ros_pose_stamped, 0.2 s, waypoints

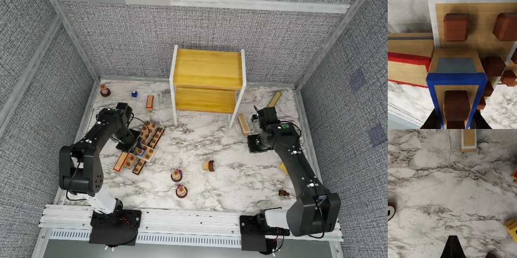R 289 -253 159, 24 4 -97, 18 -98 0, 0. L 276 251 85, -11 -24 -97, 92 -38 -2, 31. Camera -91 0 981, 48 0 -88, 4 -100 2
right_pose: {position: {x: 0.2888, y: -0.2527, z: 0.1595}, orientation: {x: -0.988, y: -0.090, z: -0.123, w: 0.011}}
right_gripper: {position: 0.0000}
left_pose: {position: {x: 0.2757, y: 0.2507, z: 0.0849}, orientation: {x: 0.823, y: 0.552, z: -0.114, w: 0.067}}
left_gripper: {position: 0.0312}

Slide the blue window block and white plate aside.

right_pose: {position: {x: 0.2882, y: -0.2531, z: 0.1593}, orientation: {x: -0.988, y: -0.094, z: -0.126, w: 0.012}}
left_pose: {position: {x: 0.2740, y: 0.2492, z: 0.0785}, orientation: {x: 0.824, y: 0.550, z: -0.115, w: 0.065}}
left_gripper: {position: 0.0000}
